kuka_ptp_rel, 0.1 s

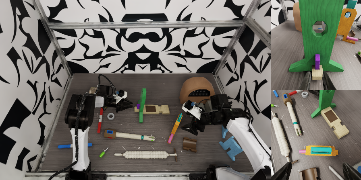R joints 0 66 52 -53 -39 -51, 246 -195 177, 30 63 -72, 88 -47 -5, 89. L joints -6 127 73 0 75 53, 411 91 76, 1 -98 -22, -100 -2 3, 20. Camera -126 59 882, 63 0 -78, 0 -100 0

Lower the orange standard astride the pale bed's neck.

R: PTP_REL {A1 -0.30, A2 -0.28, A3 -0.79, A4 0.48, A5 -0.05, A6 -0.19}
R: GRIP(89.7)
L: GRIP(20.6)
